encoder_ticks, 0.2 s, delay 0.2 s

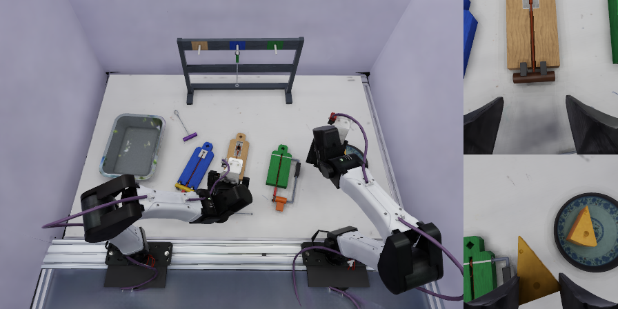R joints 17 64 41 -27 25 27, 285 -275 115, 67 -25 -70, -34 -94 1, 44. L joints -70 91 41 -3 -46 -42, 206 23 49, 80 -16 -58, -20 -98 -1, 73. Camera -148 8 966, 46 1 -89, 0 -100 -1
2236,2778,2517,1742,2333,2354,44,1252,3086,2516,2018,1529,1566,73

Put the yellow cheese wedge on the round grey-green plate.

2063,2778,2474,1836,2206,2208,0,1253,3081,2517,2044,1497,1580,74
